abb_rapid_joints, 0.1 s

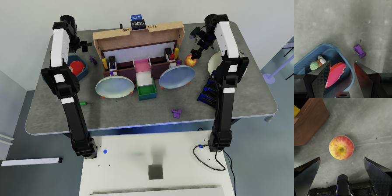R joints -1 136 139 -81 -12 -48, 503 -283 112, 18 19 -97, 74 -67 0, 84. L joints 7 131 133 -66 -8 2, 532 393 141, 38 19 -90, 14 -98 -15, 48. Camera -150 31 819, 47 -1 -88, -5 -100 -1
T_ROB_R: MoveAbsJ [-1.0,135.9,138.7,-80.9,-11.6,-48.3], vmax, fine, tool0;
T_ROB_R: g_MoveTo 84.4;
T_ROB_L: MoveAbsJ [7.3,131.3,133.3,-66.2,-7.7,2.1], vmax, fine, tool0;
T_ROB_L: g_MoveTo 47.6;

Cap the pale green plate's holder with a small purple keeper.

T_ROB_R: MoveAbsJ [-1.0,135.9,138.7,-80.9,-11.6,-48.4], vmax, fine, tool0;
T_ROB_R: g_MoveTo 85.9;
T_ROB_L: MoveAbsJ [5.7,134.7,134.8,-64.3,-7.7,-10.7], vmax, fine, tool0;
T_ROB_L: g_MoveTo 47.9;
